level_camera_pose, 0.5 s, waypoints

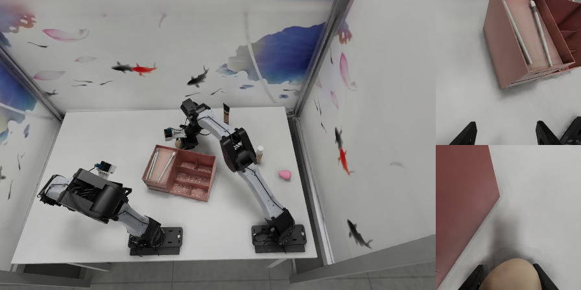R -193 961 580, -57 79 -21, -32 1 95, 50. L -372 876 346, 60 64 47, 79 -38 -49, 60. Camera 990, -2 85 52, 100 2 0
R452740395443579479468501595050 L407719336560564547579462451060

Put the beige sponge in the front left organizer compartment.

R450705393430571489466480592045
